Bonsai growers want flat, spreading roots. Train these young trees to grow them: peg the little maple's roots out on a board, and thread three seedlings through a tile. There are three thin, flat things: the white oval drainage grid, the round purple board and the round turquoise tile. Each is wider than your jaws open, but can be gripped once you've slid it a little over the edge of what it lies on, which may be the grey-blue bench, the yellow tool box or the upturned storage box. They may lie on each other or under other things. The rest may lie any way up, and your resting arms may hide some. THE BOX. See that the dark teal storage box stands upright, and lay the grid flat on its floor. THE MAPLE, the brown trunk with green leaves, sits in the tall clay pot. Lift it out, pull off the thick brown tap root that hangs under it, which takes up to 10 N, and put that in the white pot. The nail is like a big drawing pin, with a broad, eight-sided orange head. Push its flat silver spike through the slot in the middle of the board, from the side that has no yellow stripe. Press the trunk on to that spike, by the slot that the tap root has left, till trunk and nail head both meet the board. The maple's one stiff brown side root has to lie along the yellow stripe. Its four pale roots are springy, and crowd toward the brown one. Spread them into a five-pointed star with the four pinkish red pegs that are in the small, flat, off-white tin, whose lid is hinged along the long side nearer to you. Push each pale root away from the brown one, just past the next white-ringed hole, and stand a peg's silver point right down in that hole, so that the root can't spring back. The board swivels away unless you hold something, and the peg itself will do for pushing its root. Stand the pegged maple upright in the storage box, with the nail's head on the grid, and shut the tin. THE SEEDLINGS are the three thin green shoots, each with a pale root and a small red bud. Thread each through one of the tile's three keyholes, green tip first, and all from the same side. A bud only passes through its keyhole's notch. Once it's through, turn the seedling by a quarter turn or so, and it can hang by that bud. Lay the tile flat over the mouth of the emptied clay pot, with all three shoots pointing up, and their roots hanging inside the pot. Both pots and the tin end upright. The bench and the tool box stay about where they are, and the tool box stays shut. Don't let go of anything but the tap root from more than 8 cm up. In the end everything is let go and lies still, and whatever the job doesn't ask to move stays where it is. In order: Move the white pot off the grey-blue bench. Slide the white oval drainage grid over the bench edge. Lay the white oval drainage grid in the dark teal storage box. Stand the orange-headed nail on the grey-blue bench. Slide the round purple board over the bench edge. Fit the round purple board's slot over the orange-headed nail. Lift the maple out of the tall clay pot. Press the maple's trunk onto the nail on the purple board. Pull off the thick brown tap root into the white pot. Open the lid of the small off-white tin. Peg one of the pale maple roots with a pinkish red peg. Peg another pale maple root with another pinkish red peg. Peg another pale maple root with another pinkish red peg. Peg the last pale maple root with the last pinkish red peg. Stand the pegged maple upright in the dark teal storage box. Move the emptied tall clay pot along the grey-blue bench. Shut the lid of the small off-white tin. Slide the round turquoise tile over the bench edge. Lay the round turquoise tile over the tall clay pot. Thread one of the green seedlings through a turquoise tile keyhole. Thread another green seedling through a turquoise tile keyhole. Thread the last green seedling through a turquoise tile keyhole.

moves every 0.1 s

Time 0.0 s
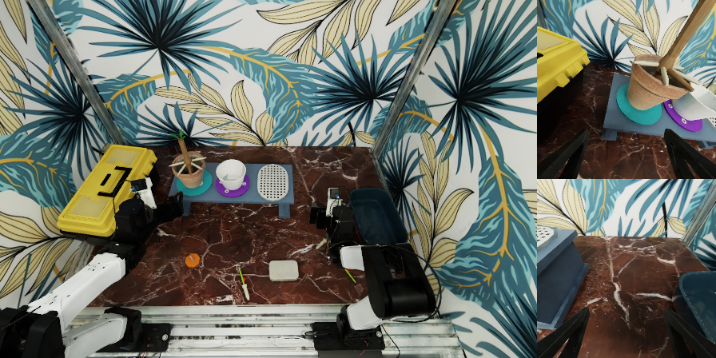C551 R558697381501538592600499500092 L423675375513533593595468498091

R500480499 L500480499
R499459498 L500460498499500501500
R497444488496499500500 L500450489496502503500
R494439480493499500500 L500447481494504505500
R492459468486498500500 L499470471488506508500
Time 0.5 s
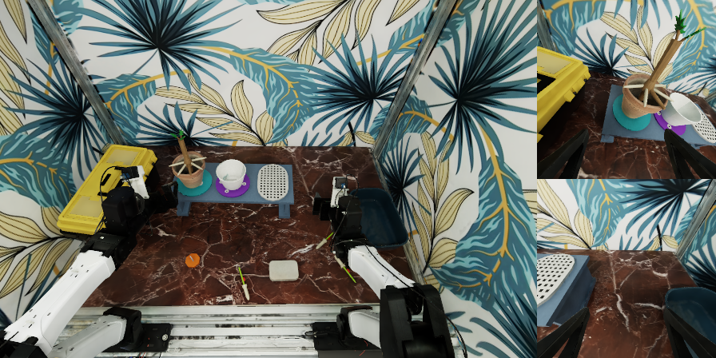C551 R557676379499535594600499501092 L422658373514534593595470497091

R491482461479498499500 L499492467482507511500
R494498460476499499500 L499505467481507511500
R495496460476500499500 L499504466481507511500
R496488459479501499500 L499497465483507511500
R496483460482501499500 L499492467485507510500
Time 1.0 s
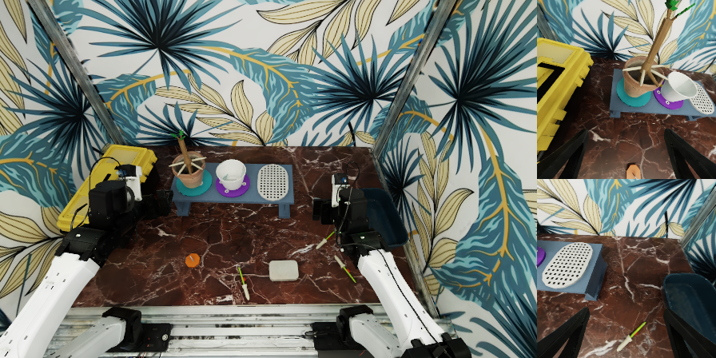C551 R553668366496554584600500505092 L422656362515553583598479496091

R497480459483501498500 L499490466486507510500
R498480458482501498500 L500492465485508510500
R499480460483501498500 L500493465485508510500
R499479458483501498500 L499492465485508510500
R500480458483501498500 L499495466484508511500
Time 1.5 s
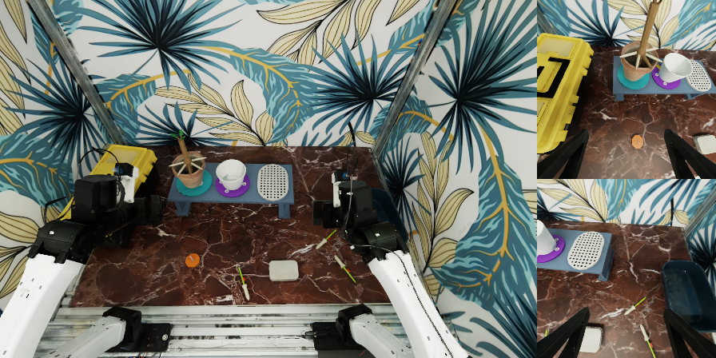C551 R549656354494567574600501508092 L422650352515566573599488491091

R500482459484501498500 L499497467485507510500
R503490469487502498500 L499499474488505508500
R504495472488502497500 L497500477490504508500
R504495476489502497500 L495499480491503507500
R502490478491502497500 L496496482493503507500
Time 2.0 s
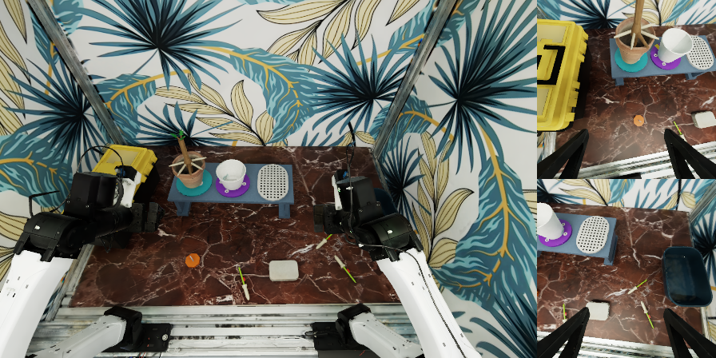C551 R547651344493577564600501509092 L422648344514577563599493486091

R503489481494502498500 L496495484494503506500
R504491483495502498500 L497495486495503506500
R505493485495502498500 L496496489496502505500
R504492488496502498500 L497496490496502505500
R503492489497502498500 L497496490497502504500
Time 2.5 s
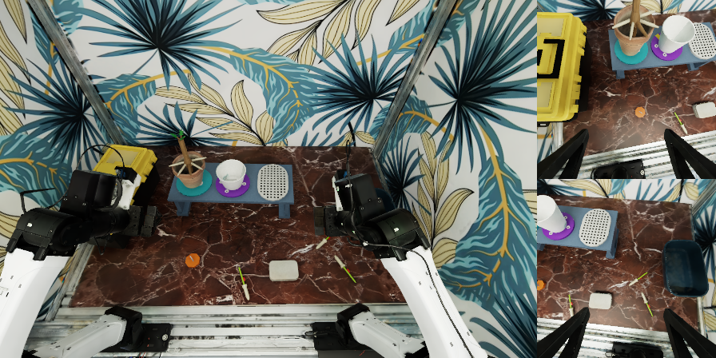C551 R547648340494580559600501509092 L422647340513581558599496484091

R503492489497501498500 L497495491497502504500
R504492490497501498500 L497495492498502504500
R505494493 L497496494499502504500
R504496495 L498496496499502503500
R504497496 L498497497
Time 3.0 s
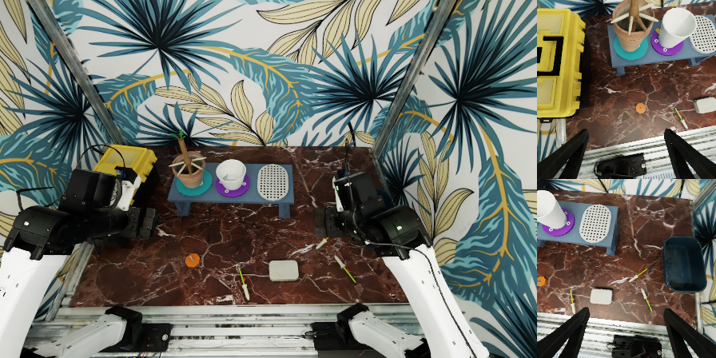C551 R547647338494582557600501509092 L422647338512582555599497483091

R504496497 L498496498
R504496497 L498496498
R503496498 L498496498
R502498499 L499498499
R501498499
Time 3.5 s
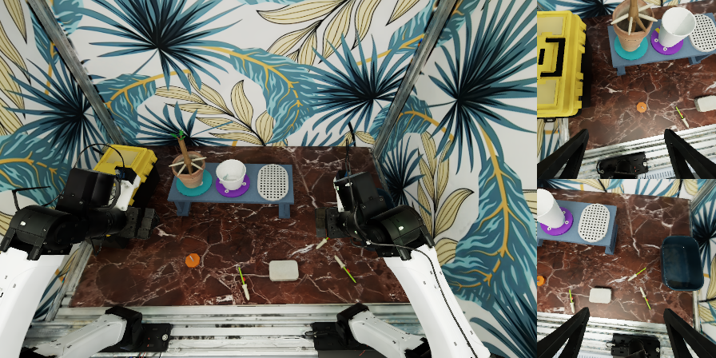C551 R547646337495582557600500508092 L421646338511582555598499482091

hold
hold
hold
hold
R490503511501501501460
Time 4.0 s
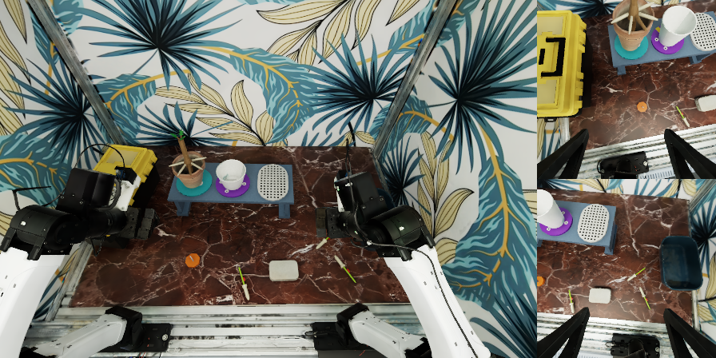C551 R548646337496582557600500508083 L421646338511583555598499482091

R480506522501501502460
R472508530501501503460
R469509537501502504479
R467507539503503505489
R468504539504503505500
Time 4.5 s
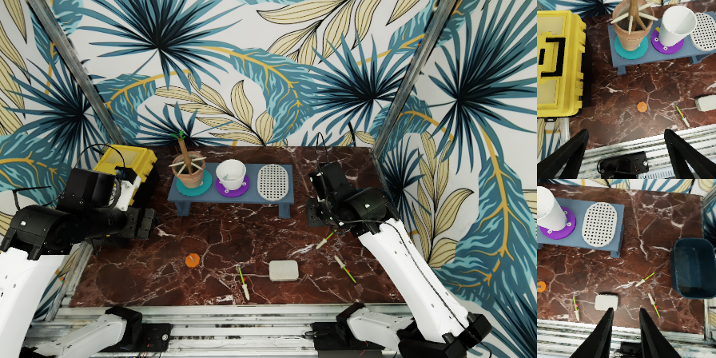C551 R537651346495584553600500508033 L421646338511583555598499482091

R468500538506503506500
R467500539506504506500
R467502539505503506500
R467503539505503506500
R467503539505503506500
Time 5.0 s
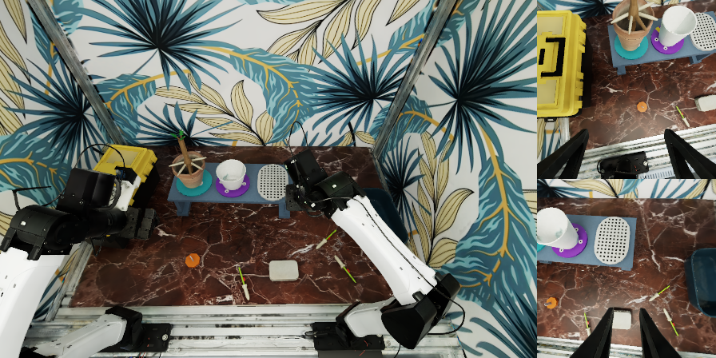C551 R525654359493583555600505506033 L421646338511583555598499482091

R467503538505503506500
R466503538505503506500
R467504539504503506500
R467504538504502505500
R467505538504502505500
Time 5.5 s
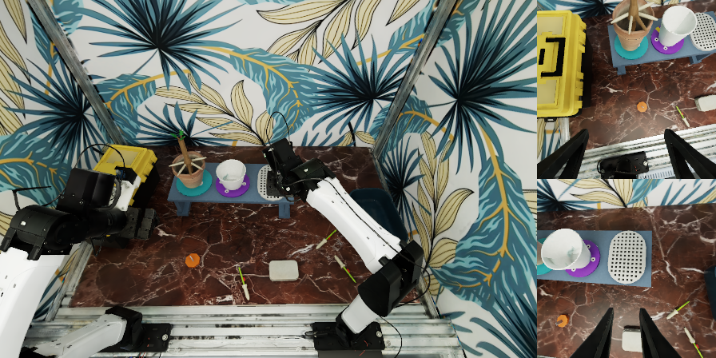C551 R512657373490581557600509503033 L421646338511583555598499482091

R466506537503502505500
R467506536503502505500
R467507537503502505500
R467508536503502505500
R469508534503502504500
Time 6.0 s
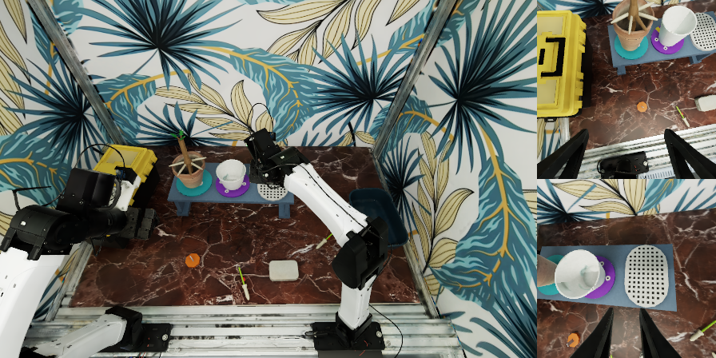C551 R500660386488580559599514501033 L421646338511583555598499482091

R471508531502502504500
R474508527502502503500
R478507524501501503500
R487507515
R490508512
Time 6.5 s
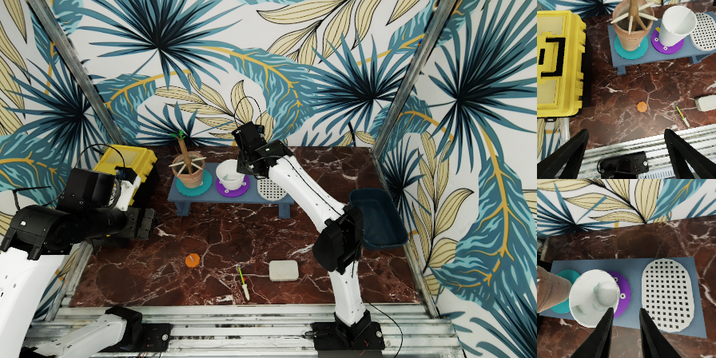C551 R491661395485578561598518500033 L421646338511583555598499482091

R491509510499501500500
R489509511
R492512507
R494513506
R495512506
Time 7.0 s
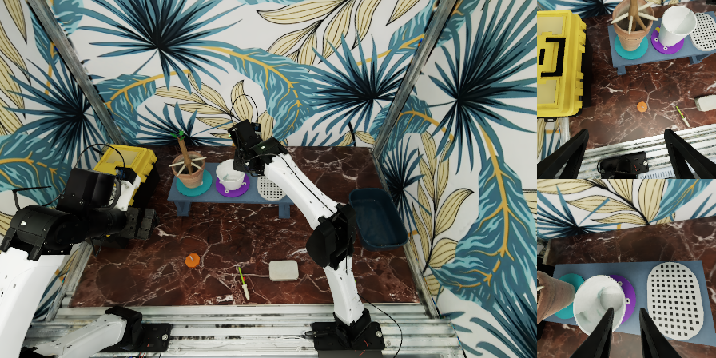C551 R488662398485577562598520500033 L421646338511583555598499482091

R494510508
R494511508499500499500
R494512507
R495512505
R496511504
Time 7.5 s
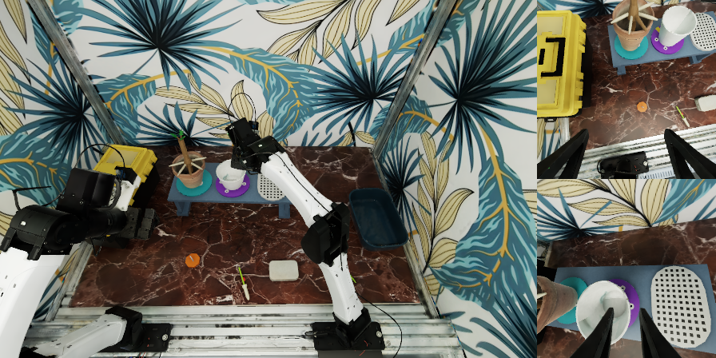C551 R486662400484577562598520500033 L421646338511583555598499482091

R498510502
R499510501
R499509502
R499509502
R499507501
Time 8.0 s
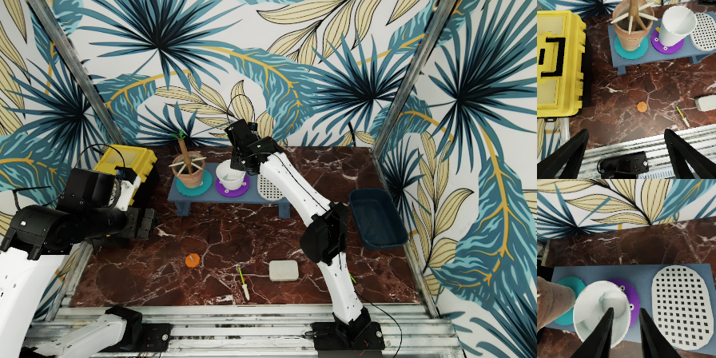C551 R485664401485578561598519500033 L421646338511583555598499482091

R499503501
hold
hold
hold
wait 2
R501507495
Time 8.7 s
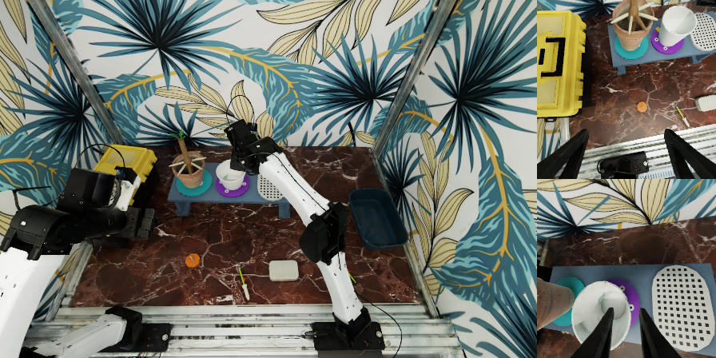C551 R485665401485578561598519500033 L421646338511583555598499482091

R501514490
R501517489
R500504492503500504500
R498487502507501507500
R499485507507501506500
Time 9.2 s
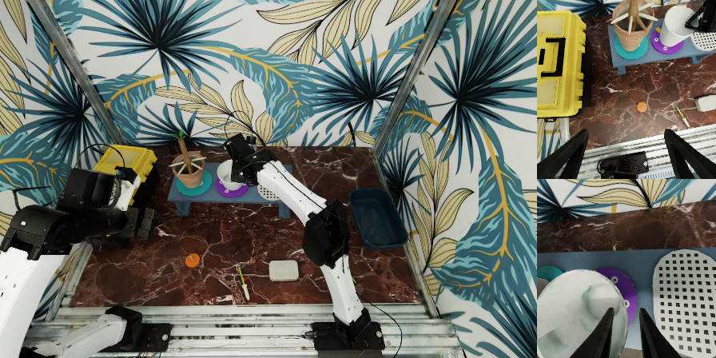C551 R485676398488581558599516499033 L421646338511583555598499482091

R498489510506501505500
R499495510504501504500
R501496508503501503500
R502498506502501502500
R501499504502500502467
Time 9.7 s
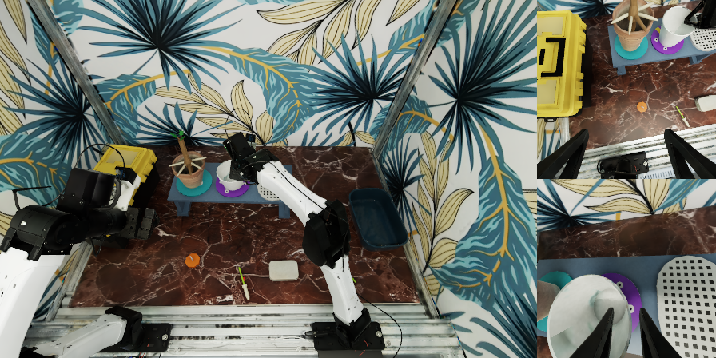C551 R484675399486579560598518500023 L421646338511583555598499482091

R501499504501500502467
R502499504501500501488
R502500502500500501495
R501500501500500501495
R501500501500500501495
R500493501
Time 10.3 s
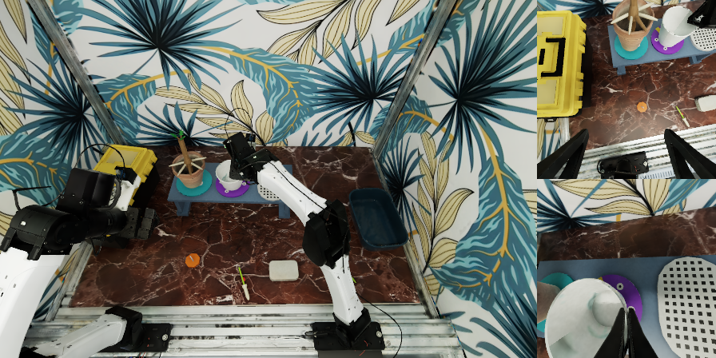C551 R484675400485578561598519500007 L421646338511583555598499482091

R501486501
R501479501
R501473501
R501480500
R503491498
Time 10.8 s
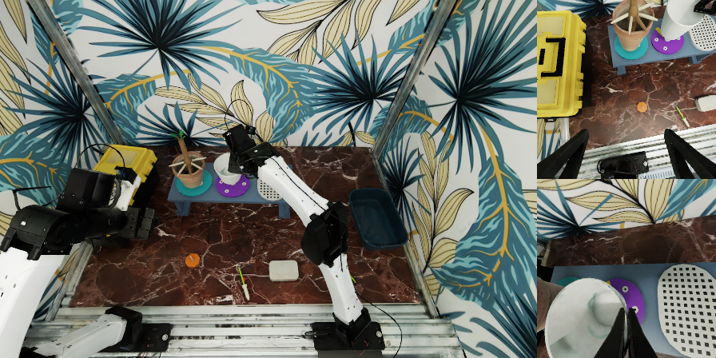C551 R483667401484576562598521500007 L421646338511583555598499482091

R503501497
R503502498
hold
hold
R501498500
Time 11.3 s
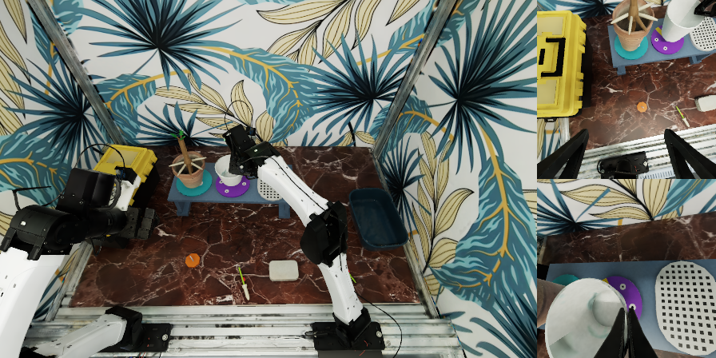C551 R484668400485578560598519500007 L421646338511583555598499482091

R500497501
R500497500
R499498500
R500499500
hold
R507489495500499500495
R514479490499498499495
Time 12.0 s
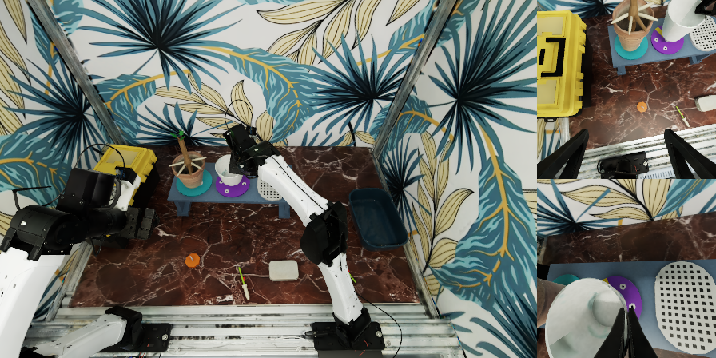C551 R485668400485579560598519500007 L421646338511583555598499482091

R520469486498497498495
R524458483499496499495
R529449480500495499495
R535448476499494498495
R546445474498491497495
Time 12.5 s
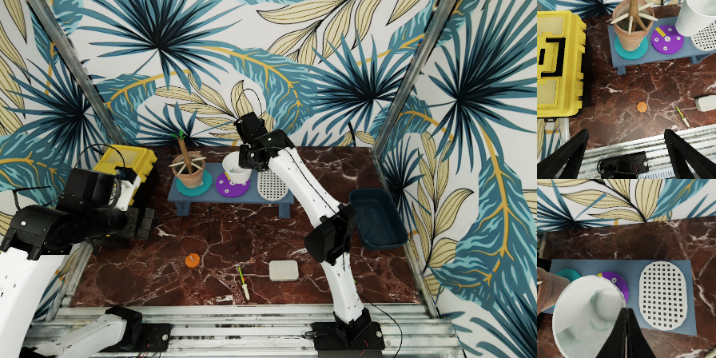C551 R494656397484581557599517503002 L421646338511583555598499482091

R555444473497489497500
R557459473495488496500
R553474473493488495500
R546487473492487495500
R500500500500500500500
